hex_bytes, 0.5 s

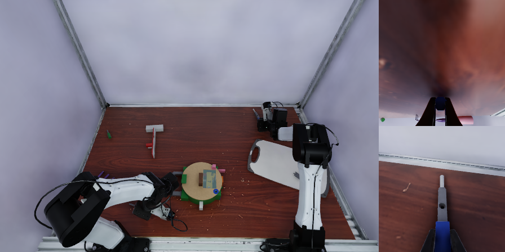R 369 846 769, -14 54 83, 99 1 16, 15. L -203 846 306, -39 91 14, -33 1 -94, 13. Camera 862, -1 75 66, 100 2 0

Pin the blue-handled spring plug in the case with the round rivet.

96B7935CD88A7866F3FFF7507B85929278F370EFFF
